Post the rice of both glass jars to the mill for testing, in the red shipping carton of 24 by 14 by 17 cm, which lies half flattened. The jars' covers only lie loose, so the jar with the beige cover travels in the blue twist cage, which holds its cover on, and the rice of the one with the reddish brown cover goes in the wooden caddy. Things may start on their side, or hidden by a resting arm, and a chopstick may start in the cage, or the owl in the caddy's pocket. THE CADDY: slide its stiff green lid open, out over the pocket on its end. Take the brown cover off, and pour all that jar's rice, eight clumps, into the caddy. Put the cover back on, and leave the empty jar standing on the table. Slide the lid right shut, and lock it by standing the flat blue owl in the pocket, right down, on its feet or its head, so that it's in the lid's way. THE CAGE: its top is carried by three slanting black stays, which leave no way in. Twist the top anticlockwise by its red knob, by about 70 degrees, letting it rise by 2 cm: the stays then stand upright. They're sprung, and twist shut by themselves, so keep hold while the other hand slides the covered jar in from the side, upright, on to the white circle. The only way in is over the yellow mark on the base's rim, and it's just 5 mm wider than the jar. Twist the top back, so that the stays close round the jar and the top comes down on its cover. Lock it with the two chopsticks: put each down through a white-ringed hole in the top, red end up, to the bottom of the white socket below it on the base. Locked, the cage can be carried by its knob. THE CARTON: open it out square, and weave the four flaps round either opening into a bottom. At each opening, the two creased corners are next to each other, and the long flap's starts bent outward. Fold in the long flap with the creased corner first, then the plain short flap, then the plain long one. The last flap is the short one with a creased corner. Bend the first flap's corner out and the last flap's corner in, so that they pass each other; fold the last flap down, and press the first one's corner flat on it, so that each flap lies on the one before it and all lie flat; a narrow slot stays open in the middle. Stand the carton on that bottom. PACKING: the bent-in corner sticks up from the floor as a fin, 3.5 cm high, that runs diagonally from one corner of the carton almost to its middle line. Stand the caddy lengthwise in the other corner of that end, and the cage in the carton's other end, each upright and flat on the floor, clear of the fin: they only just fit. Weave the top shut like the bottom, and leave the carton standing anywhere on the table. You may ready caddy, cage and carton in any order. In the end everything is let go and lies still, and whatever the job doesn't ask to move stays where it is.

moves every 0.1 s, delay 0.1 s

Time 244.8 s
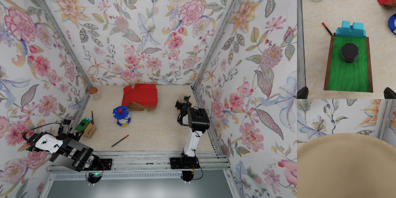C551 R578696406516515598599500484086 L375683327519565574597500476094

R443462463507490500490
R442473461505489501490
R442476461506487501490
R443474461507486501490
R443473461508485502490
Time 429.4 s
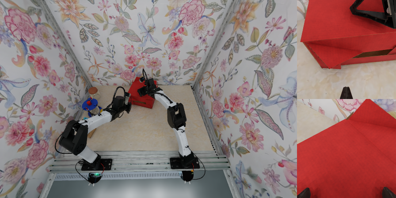C551 R484680424450557565580500561090 L461684388531555577593500462000

R501498498 L496498499501497499500
R501499498 L497498498
R501498498 L498497499
R501498498 L499494500
R501499498 L500494500
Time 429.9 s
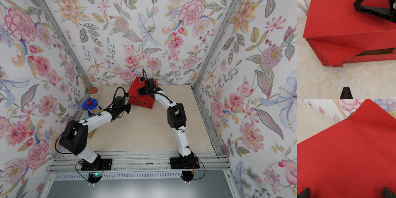C551 R484680424450557565580500561090 L460685388530556577593500464000

R501499498 L500494500
R503514494496500497500 L503490520502501499500
R505531491492500495500 L507487541502502499500
R505532491492500495500 L508495546502502499500
R505532491492500495500 L503511539
R505531491492500496500 L491531516498502502500
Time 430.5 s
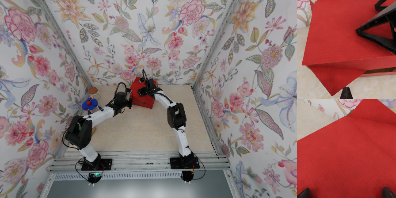C551 R484681423451559564580500561090 L463683398530554579593500464000

R505533490491500495500 L485537506498502502500
R504533489491500495500 L486525505504502500500
R503533489491500495500 L490517507507503498500
R503534488490499496500 L496507512511504496500
R504534488490499496500 L498501515513505495500
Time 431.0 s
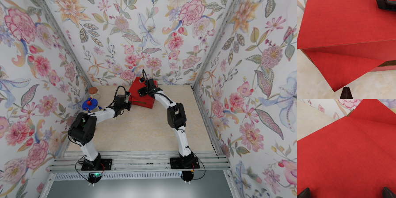C551 R484681423451558565580500561090 L458694399531556577593500463000

R503535487490499496500 L499498517514505495500
R501535486490498496500 L500496518514506494500
R501535485489498496500 L500493519515505494500
R501535485489498496500 L500491519516505494500
R500535484489498496500 L500488519514504496500
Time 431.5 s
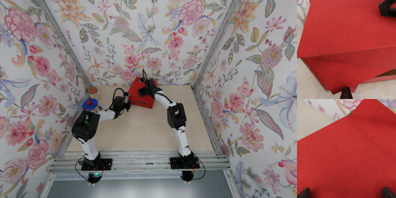C551 R484681423451558565580500561090 L458695404537543582591499459000

R499535483489497496500 L501485520512504497500
R499536483488497496500 L501485516509503498500
R498537482488497496500 L500484515508502498500
R500537483488497495500 L499486512507501499500
R501538484488498495500 L498489510506501499500
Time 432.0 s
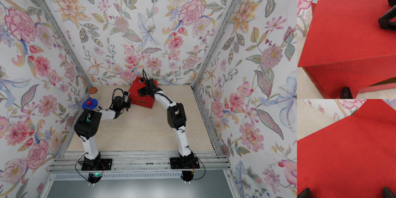C551 R484681424451558565580500561090 L459694407541536584590499457000

R503537486489499495500 L497500498502502500500
R505535488490499495500 L496509486499503501500
R506529491492500496500 L493510474498502501500
R507524494493501496500 L490503466
R504497497497501498500 L498474468499510489500
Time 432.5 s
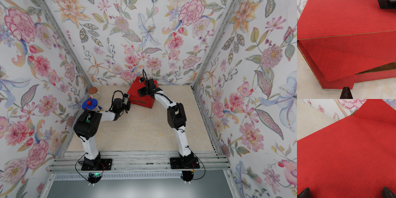C551 R484681424451558565580500561090 L458699401541541582590499456000

R501470500501500500500 L506451472498518477500
R503458499 L507440479492523466500
R505455499 L504444479484525462500
R521475491497500499500 L499451495475521461500
R537491485495500497500 L496451511470516460500
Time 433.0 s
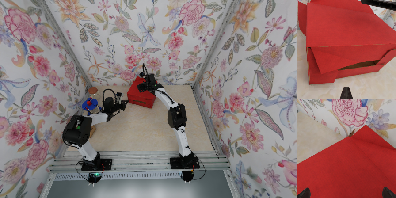C551 R484666425449553568580499560090 L456684394564530571577470443000

R556502480494500497500 L490460534468507463500
R566497476497499498500 L484481548463500467500
R567490475 L481508558459494471500
R563485477503495501500 L479521562459490474500
R558486478505494502500 L480531564460486475500
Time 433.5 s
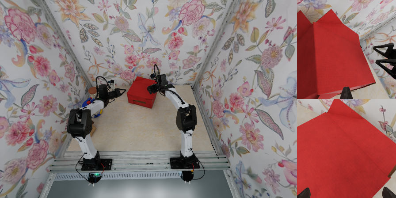C551 R509669419455561565583501556090 L450669413576521562553425461000

R556490478504493502500 L481537564461484476500
R538498483496500512500 L486548561460483475500
R521503490489507523500 L489557558459482474500
R505512496482512531478 L495560544461485475500
R498519497478515535478 L501560532463488477500
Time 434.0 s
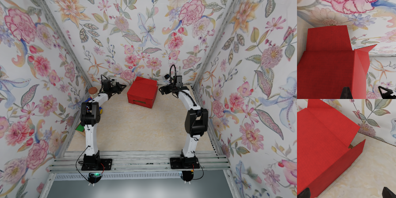C551 R532668416454559566586512549085 L447684439571527565530405507000

R497525502476517536466 L504549520470491480500
R499535506473518537477 L505536515476493484500
R500545509471518536465 L503521508485496489500
R499548509470518536476 L503511504491498494500
R496547508470518536473 L503507501495499497500
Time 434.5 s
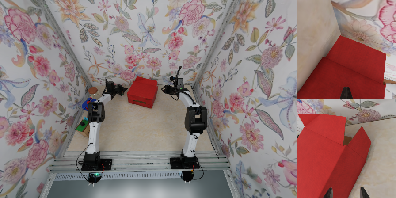C551 R532676418445556562580556520028 L446699447570533564508408539000

R494545509471518536484 L502506501497500498500
R492544510470518537487 L501506501
R491545510469519538500 L501506501
R490539509471518536500 L501506501
R490531508474516533500 L501506501
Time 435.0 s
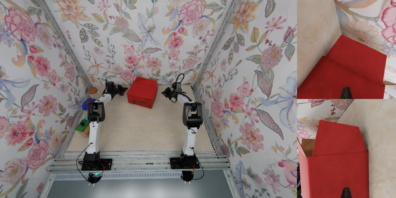C551 R531692423438554557550583476000 L447699447570533563506409541000

R490521505480513527500 L501507501
R491516503484510522500 L501507500
R493512500489505515500 L501506499
R495512498492502509500 L501502499
R496512496495500505500
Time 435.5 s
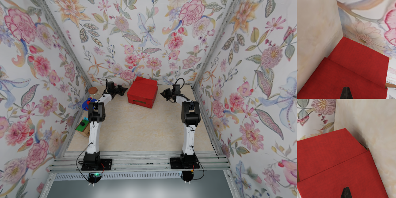C551 R529697426434548558521586453000 L447700447570533563505409542000

R496512495496499503500
R497511496497498503500
R497512495497498502500
R496512495497498502500
R496512495498498501500
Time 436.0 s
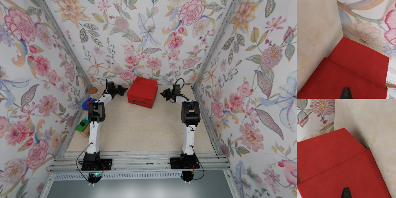C551 R529697426434547558518585451000 L447700447570533563505409542000

R497512495498498501500
R497512495498498501500
R497513495497498501500
R497513495497498501500
R497513495497498501500
R498513495497498501500
R498513495497498501500
R498512495497498501500
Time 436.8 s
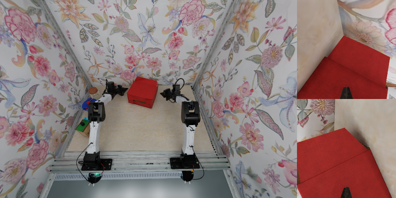C551 R529697426433547558518585451000 L447700447570533563505409542000

R497510495498498501500
R497510495
R498510495
R498510495
R498510495
R498510495
R498510495
R498509496
R498507498
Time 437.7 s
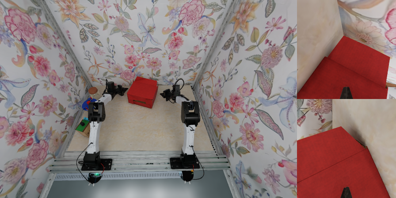C551 R528699425432547556518585450000 L447700447570533563505409542000

R499504499
hold
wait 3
R493502501500503500500 L510501500500503500500
R486502503500506500500 L520501501500506500500
R482503506500506500500 L528502501500506500500
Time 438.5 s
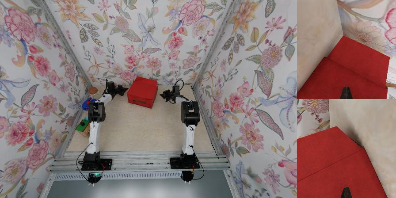C551 R528701425432548556518584449000 L448700447571533562506409542000

R477500508500505499500 L533504499499504501500
R482497510501504499500 L526505496
R488497511501504499500 L517504496
R484488510504501501500 L520503491498503499500
R477479507507497503500 L528503484497508498500
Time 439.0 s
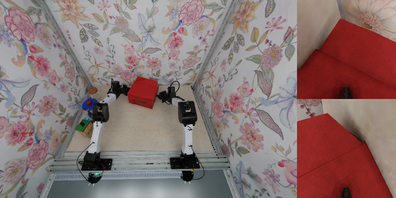C551 R520704425433549556517583447000 L460700447575533558509409541000

R471471505509494504500 L533497481499511496500
R466465504511492505500 L541492477500514495500
R466459502514490503500 L539485475503514498500
R466453500517489501500 L538479474506515500500
R467443495522487497500 L537469468511518503500
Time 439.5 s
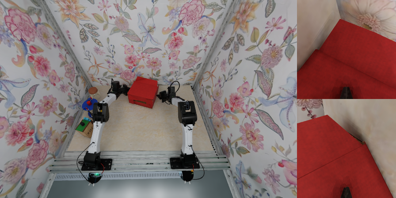C551 R520703425434549557516583447000 L460700447575533558509409540000

R467434490527484494500 L535458463516520506500
R467423481532482491500 L533447453522523509500
R466416473536480489500 L530439447527526510500
R466418464539478487500 L527437437531529510500
R466424459541476486500 L525437431535531510500
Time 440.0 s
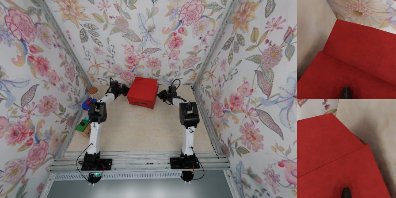C551 R520695421434546559531589465000 L459694439575535556526406524000

R468435452541476485500 L523443422537531510500
R469442447541475485500 L521445419540531510500
R470449441541474486500 L519448413542530509500
R470451437542473486500 L516451410543528509500
R469455433543472487500 L512457406544527509500
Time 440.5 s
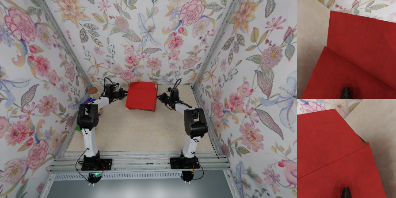C551 R519684403431541560553585504000 L457685415580533551545412486000

R469458430543472487500 L509462406544525509500
R470462430543472488500 L507470408543522509500
R471467431542473489500 L506476410542520509500
R473472434540474491500 L506482414539516510500
R474476436538475492500 L505487417536512510500
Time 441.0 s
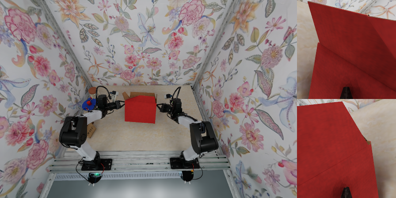C551 R516682378425533558563563545000 L454680383583526549553435446000

R476480440533477494500 L505491425530509509500
R477484443528478495500 L504494433526506508500
R478482451522481498500 L505492446520505506500
R480480456517483500500 L505491453515504504500
R481479463513485502500 L506493463510503502500
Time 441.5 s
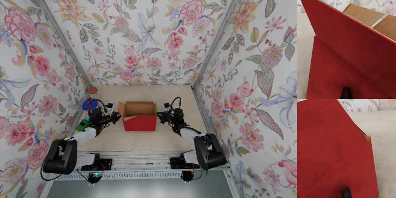C551 R514683360420527554560541569000 L452679358582522553557459429000

R482481469510486503500 L506499467506503501500
R483489475507487503500 L507509476501504500500
R484497479504488503500 L507516482498505500500
R486502480501488502500 L507519484496505500500
R487506481497489501500 L506522483493505500500
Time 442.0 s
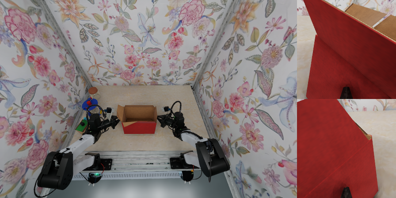C551 R514684354419525552558537572000 L452680351580522556560464429000

R487510480495489500500 L506521481492505500500
R488513479493490500500 L507520481492505500500
R490504485497492501500 L505510487496503500500
R493494492501495502500 L503500493501502500500
R497490499503498501500 L499496499504499500500
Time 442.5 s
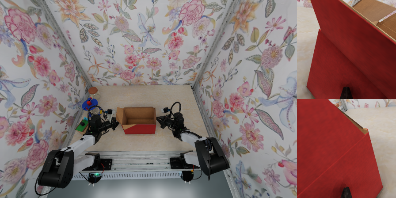C551 R513687353418527550557538573000 L451685350579525556561461431000

R501489503504501501500 L495495503505496501500
R516485504504501501500 L480491502505497501500
R531481504504501501500 L466487501504497500500
R527482503504501501500 L470487499504498500500
R511484498503498500500 L486489496504501500500
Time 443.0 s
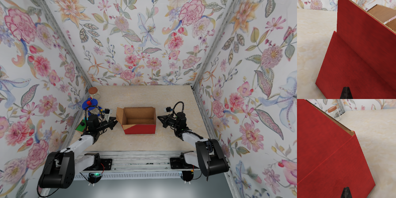C551 R520685355419525554559537571000 L444683352576525560565462434000

R497489496502495500500 L500495492503504500500
R496489498502497500500 L501497494502503500500
R498489500503498500500 L501496495
R498488501503499500500 L500496496
R498488501 L500496497
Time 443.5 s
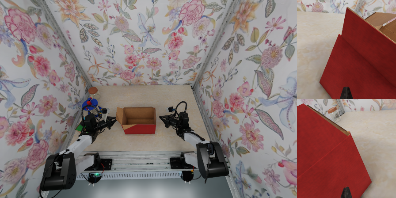C551 R521685354418525552558538572000 L443682351577524559563462432000

R499488501 L499496497
R499488501 L500495497
R499488501 L499495497
R499488501503499500500 L500495497
R499488501503499500500 L499495498
R499489501 L499495498
R499492501 L499495498
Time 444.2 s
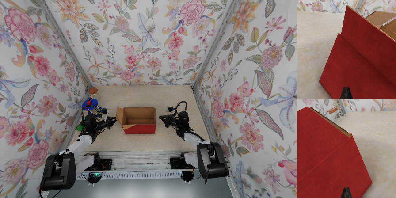C551 R521684354418525552557537573000 L443682351577524558563462432000

R499492501 L500495498
R499492501 L500495498
R499492501 L499495498
R499492501 L499495498503500501500
R499492502 L499495498
R499492502 L499495498
R499492501 L498494499503500501500
R499494500 L499494499503500500500
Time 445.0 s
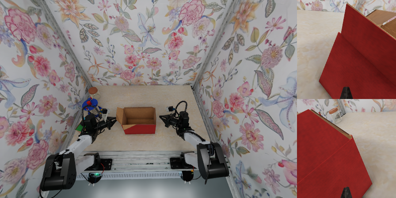C551 R521683354418525552557537573000 L443683351577525558563462432000

R499495500 L499494499503500500500
R499495501 L500495498
R499495501 L500495498
R499495501 L500495498
R499495501 L499495499
R499495501 L499496499
R499495501 L500497498
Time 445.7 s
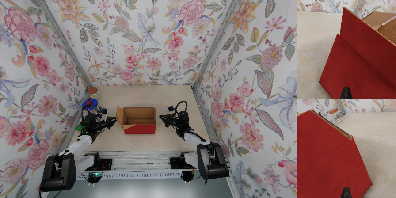C551 R521683354418524552557537573000 L443682351577524558563463432000

R500496500 L500497499
R500497500 L500498499
L499498499
L499498499
L500498499
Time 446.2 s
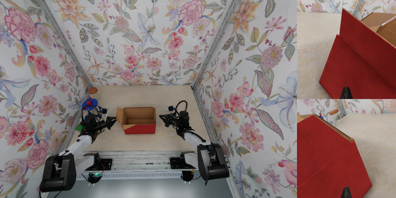C551 R521682354418524552557536574000 L443682350577524558563463432000

L500498499
L500498499
L499498499
L499498499
L500498499
R501491508497506500514 L494489506503495502500
R501481516493512499506 L488480512506490503500
R501465526487523498505 L481462523509482506500
R504457533481532498500 L476450530509476509500
R504459526474538497513 L483446529506474511500
R506467518469542495512 L493450524501474512500
